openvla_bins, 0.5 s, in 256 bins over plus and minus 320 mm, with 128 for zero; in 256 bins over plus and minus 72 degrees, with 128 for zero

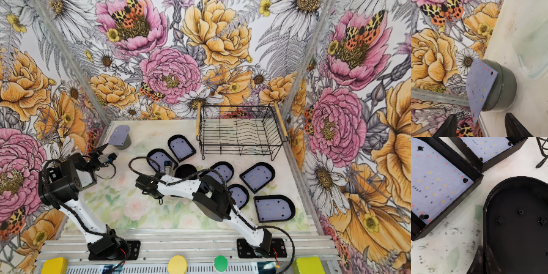R -160 224 921, 18 0 98, 98 -3 -18, 4. L -522 65 989, 29 -61 74, 37 78 50, 55. Camera 890, -1 -64 -77

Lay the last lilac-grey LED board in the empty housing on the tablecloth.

128 132 132 128 129 127 0 130 123 137 141 113 144 154
